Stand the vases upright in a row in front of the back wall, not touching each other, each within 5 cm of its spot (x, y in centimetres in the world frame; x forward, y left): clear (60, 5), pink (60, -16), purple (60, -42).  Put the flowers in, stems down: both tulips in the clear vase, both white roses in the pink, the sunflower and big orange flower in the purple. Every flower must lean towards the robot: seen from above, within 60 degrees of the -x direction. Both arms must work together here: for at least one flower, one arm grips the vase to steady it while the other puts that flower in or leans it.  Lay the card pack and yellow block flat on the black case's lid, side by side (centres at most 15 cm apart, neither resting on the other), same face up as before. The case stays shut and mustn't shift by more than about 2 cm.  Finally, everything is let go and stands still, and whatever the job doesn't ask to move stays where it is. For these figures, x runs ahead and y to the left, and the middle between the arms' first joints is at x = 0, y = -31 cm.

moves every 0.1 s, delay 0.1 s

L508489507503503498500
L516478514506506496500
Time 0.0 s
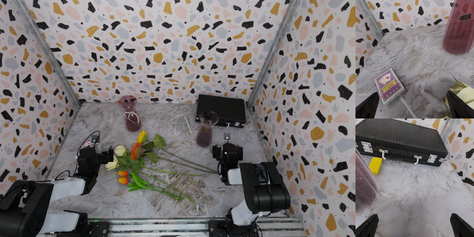C549 R569697376525544586596479483098 L407693371484537591598516511099

L527463526512510493500
L535449538517513491500
L536451544519515490500
L533459545520515490500
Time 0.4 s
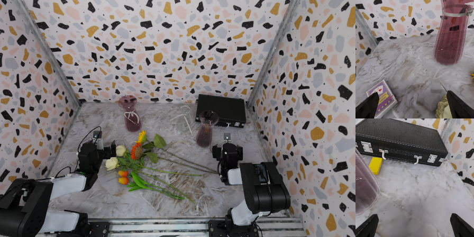C549 R569697376525544586596479484098 L413686377493531595599512504099

L526469536517513491500
L529473533515514492500
L530472531515514493500
L529474530514513494500
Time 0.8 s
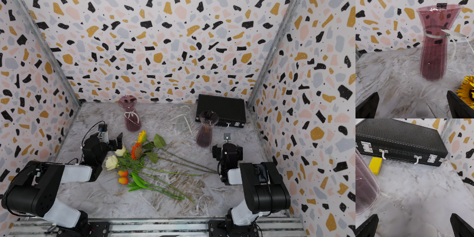C549 R569697376525544586596479484098 L421684387507523597600505491099

L527478525512512494500
L521479519510509495500
L518479517509508496500
L515481516508506497500
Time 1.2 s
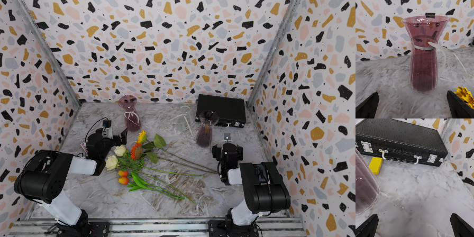C549 R569697376525544586596479484098 L427682394517517597598502483099

L514483515507506497500
L513486514506505497500
L512487513506505497500
L511487513506505498500
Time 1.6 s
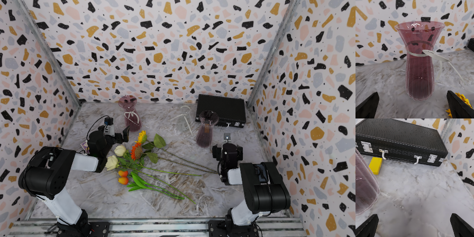C549 R569697376525544586596479484098 L430681397521515597598501479099

L511487513505504498500
L509486511505504498500
L508486508505503498500
L507489505504502498500
